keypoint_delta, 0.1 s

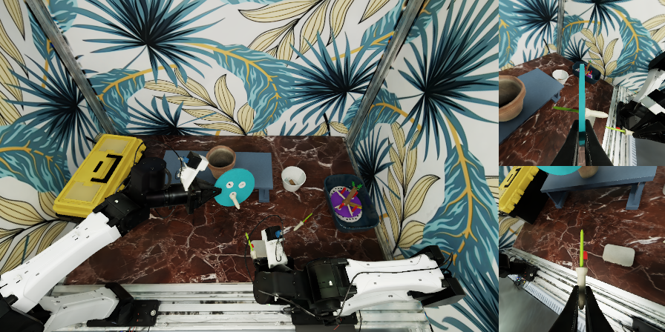R 40 678 206, -46 70 55, 89 34 31, 10. L -79 573 369, 88 33 34, 44 -30 -85, 6. Camera 882, 2 78 62, 100 -2 0

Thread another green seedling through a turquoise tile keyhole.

R539439518492507477473505469 L500500500498502505503498495
